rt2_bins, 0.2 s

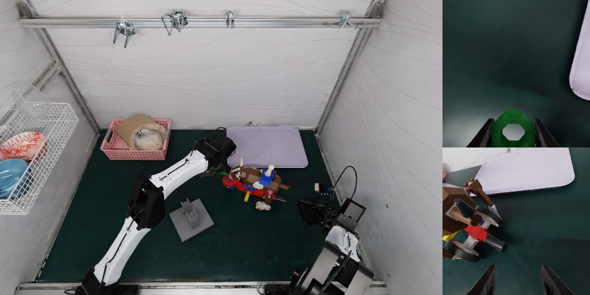R 282 -378 101, 80 29 -53, 16 -95 -27, 50. L 455 -17 81, 47 12 -87, 28 -96 2, 40. Camera -125 -61 900, 65 -1 -76, -1 -100 0

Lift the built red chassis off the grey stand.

0 132 124 130 126 127 127 115 128 128 128 128 128 128 152
